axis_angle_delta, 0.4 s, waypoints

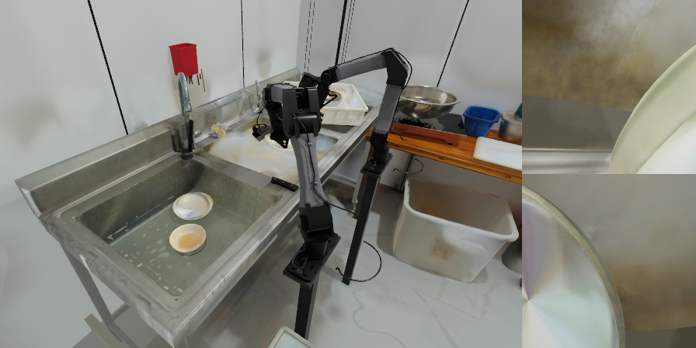R 324 -215 190, 27 28 -92, -27 -90 -35, 62. L 318 -41 179, -9 -33 -94, 39 -88 28, 6. Camera -193 848 707, 48 -68 -55, -82 -58 0

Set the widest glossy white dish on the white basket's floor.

right position: 0.4 0.2 -1.8; rotation: 0.15 0.85 -0.51 1.9; gripper: 5.6
left gripper: 0.0
